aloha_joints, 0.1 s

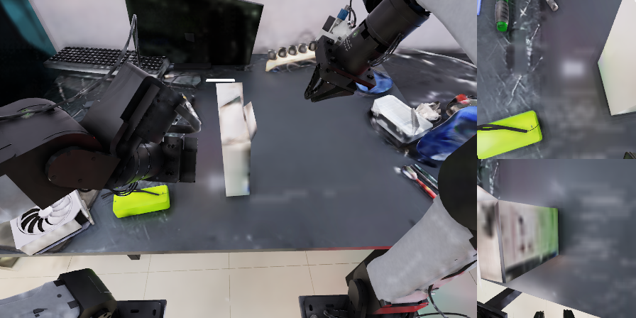R joints 2 92 100 -84 -24 4, 318 -151 259, 21 41 -88, 5 -91 -41, 14. L joints -42 53 51 -52 -25 -29, 225 119 200, 68 -4 -74, -9 -100 -3, 92. Camera -80 -1 554, 64 -3 -77, -3 -100 1
[-0.740, 0.932, 0.894, -0.914, -0.441, -0.504, 1.00, 0.028, 1.605, 1.746, -1.461, -0.423, 0.078, 0.15]

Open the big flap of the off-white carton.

[-0.919, 0.987, 0.818, -0.843, -0.658, -0.720, 1.00, 0.064, 1.660, 1.764, -1.420, -0.560, 0.126, 0.12]
